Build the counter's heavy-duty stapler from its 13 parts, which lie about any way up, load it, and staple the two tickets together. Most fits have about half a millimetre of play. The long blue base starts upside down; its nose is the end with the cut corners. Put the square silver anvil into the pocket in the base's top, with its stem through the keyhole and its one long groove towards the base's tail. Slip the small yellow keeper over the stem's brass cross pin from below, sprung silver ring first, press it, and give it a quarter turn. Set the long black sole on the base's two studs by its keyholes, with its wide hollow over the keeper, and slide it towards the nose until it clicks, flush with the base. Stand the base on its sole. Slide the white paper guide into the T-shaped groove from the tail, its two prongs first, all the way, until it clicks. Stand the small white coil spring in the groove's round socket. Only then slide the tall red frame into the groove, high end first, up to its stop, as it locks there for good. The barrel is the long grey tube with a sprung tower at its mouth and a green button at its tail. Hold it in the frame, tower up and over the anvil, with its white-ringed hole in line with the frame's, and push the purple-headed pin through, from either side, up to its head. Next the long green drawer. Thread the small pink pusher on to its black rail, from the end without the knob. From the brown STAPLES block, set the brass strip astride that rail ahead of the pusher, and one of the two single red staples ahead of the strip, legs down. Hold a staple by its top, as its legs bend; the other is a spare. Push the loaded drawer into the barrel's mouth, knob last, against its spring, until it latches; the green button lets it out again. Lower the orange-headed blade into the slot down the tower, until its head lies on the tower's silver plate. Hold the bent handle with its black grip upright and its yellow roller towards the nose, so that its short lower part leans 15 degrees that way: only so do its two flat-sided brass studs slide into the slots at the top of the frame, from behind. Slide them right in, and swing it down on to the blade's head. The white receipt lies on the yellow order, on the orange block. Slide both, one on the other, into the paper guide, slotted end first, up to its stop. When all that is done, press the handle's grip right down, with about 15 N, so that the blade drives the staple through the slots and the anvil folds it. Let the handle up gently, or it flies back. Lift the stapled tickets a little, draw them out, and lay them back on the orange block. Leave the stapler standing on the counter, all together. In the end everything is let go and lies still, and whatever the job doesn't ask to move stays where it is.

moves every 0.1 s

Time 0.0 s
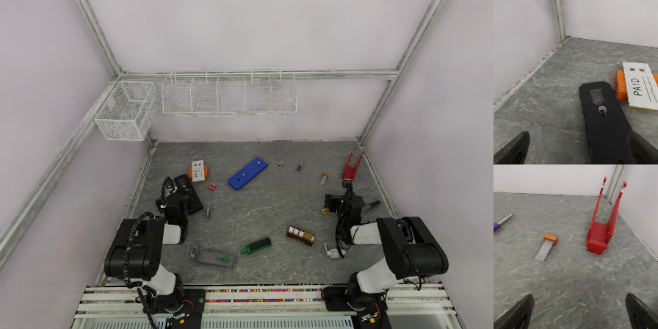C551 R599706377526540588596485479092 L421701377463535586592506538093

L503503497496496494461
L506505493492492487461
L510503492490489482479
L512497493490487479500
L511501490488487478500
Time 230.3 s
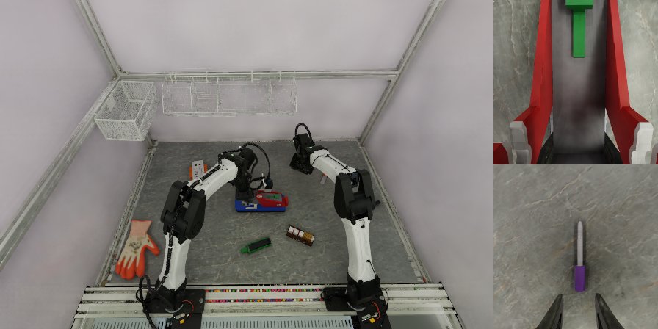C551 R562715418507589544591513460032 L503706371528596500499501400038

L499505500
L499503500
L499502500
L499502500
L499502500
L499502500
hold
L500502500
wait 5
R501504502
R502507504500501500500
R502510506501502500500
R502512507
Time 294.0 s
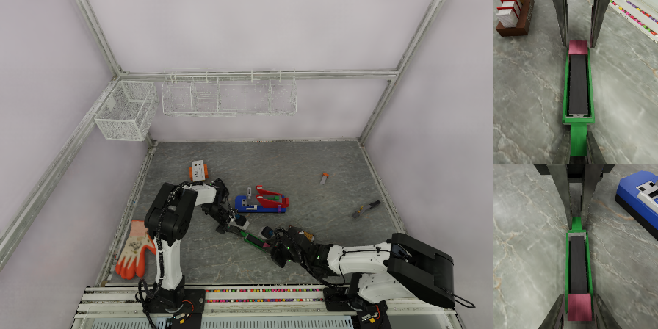C551 R515713324434564541551498586030 L495718337568562462450501413014

R506507496498500497500 L504500495
R507508496498500497500 L504500495
R507508496498500497500 L504500496
R507508496498500497500 L503500496
R506507496498500497500 L503500496
R506507497498500497500 L503500496
R505505497 L503500497
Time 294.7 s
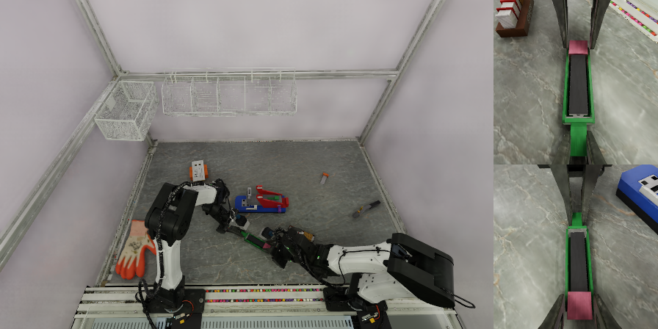C551 R516715324436566540551498586030 L496718336568562461450501414014

R503503498 L502500497
L502500497
R499498500 L502500497
R499498501 L502500498
R499498501 L502500498
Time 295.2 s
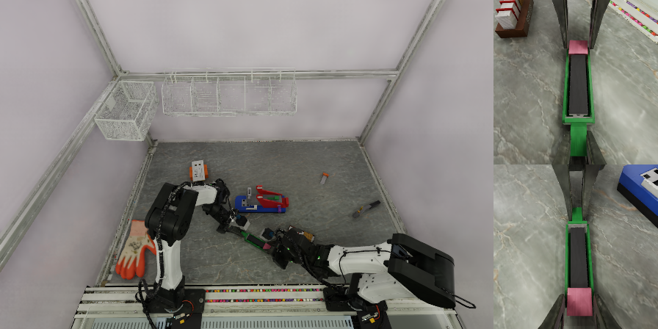C551 R517715323436567539551498586030 L496718336568562461449502414014

L502500498
L502500498
L502500498
L501500498
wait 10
R499499500500500501492
R499499500500500501492
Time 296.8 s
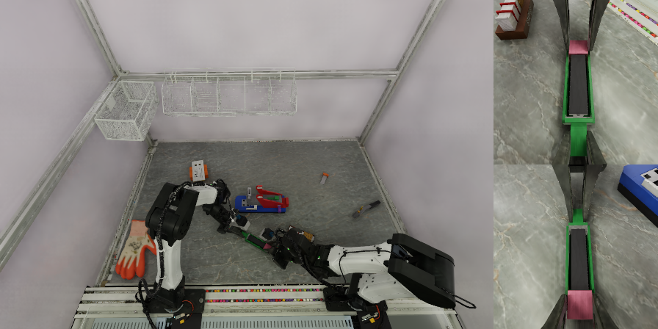C551 R517715323436567539551498586025 L496718336569561461449502414014

R499499500500500501495
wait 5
R498499501
R497499502
R495499503
R494498504
R492498504
R491498505
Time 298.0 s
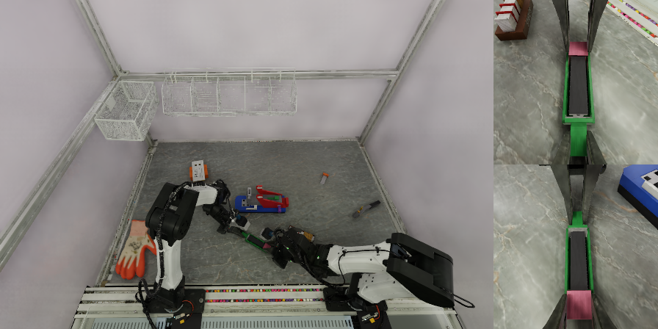C551 R516715324436566539551499586024 L496718336569561461449502414014

R492498504
R493498503
R495498502
R495498503501500500507
R495498503
R495498503
